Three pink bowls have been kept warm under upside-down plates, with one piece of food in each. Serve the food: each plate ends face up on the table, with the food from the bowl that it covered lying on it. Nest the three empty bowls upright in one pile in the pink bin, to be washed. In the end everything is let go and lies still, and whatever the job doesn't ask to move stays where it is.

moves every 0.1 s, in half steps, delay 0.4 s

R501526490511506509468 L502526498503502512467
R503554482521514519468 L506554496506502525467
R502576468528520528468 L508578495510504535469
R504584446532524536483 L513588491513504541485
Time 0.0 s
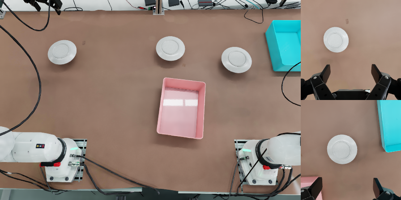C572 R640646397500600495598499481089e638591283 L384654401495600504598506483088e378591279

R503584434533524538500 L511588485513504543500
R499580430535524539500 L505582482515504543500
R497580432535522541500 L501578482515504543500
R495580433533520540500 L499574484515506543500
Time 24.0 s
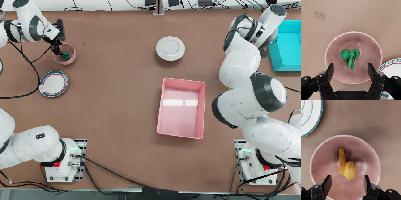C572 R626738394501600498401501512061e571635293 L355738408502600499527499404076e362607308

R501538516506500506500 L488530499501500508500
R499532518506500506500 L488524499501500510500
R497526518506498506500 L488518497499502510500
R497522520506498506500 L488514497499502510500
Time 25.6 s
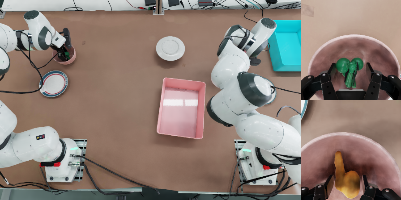C572 R627752395501600500401501513054e570643297 L355751408500600500528500404068e361612314

R496500496
R498498496500500500460 L500500496500500500460
R498498498500500500460 L500500496500500500460
R498496498500500500460 L500500496500500500460
R498496498500500500460 L500498498500500500460
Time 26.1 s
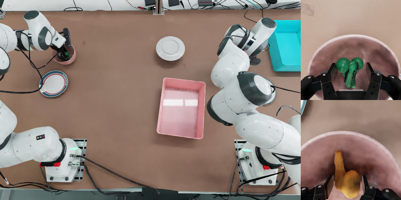C572 R627753396500600500401500513054e570644297 L355751408500600500528500404068e361612314

R498488498500500500460 L500492498500500500460
R498482498500500500460 L500484498500500500460
R498446498 L500448498
R498412496 L500414498
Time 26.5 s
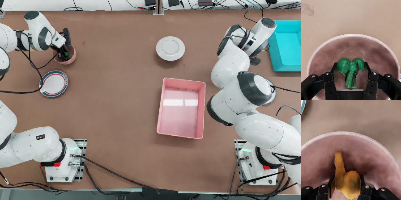C572 R627753396500600499401500513045e570644297 L355751408500600500528500404060e361612314

R498382494 L500388496
R501368488 L502372494
R510376467496500502490 L505378486
R520390449496496502490 L506392476
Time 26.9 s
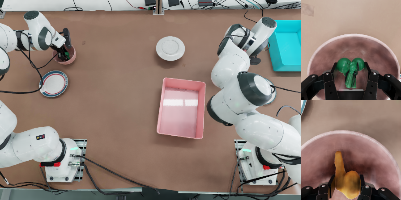C572 R627749397500600501401500513045e570642296 L355750408499600500528500404060e361611313

R535426424496486502490 L505418464498500494490
R547458405496474502490 L505438454499500492490
R540482413494476502490 L509456461499502490490
R544496409494474502490 L507468454499502490490
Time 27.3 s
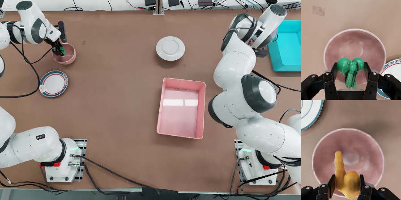C572 R628731397501600502401501511045e569638292 L353734408496600500528501404060e363605306

R548498409496470500490 L506474448499502490490
R543498425498474498490 L507476454499502490490
R546496419498472498490 L505476452501502490490
R548496415498468500490 L503476450503502492490
